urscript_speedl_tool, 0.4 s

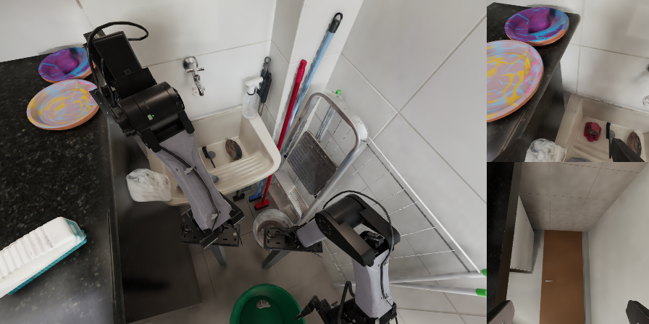R 207 792 -100, -66 65 -37, 49 1 -87, 91. L -252 349 381, -55 49 68, 78 0 63, 69. Camera 1055, 2 86 51, 100 -2 0

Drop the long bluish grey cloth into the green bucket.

speedl(in_tool([0.059, -0.008, -0.082, -0.15, 0.25, -0.14]), a=5) # right
rq_move(1) # right
speedl(in_tool([0.000, 0.000, 0.000, 0.00, 0.00, 0.00]), a=5) # left
rq_move(63) # left
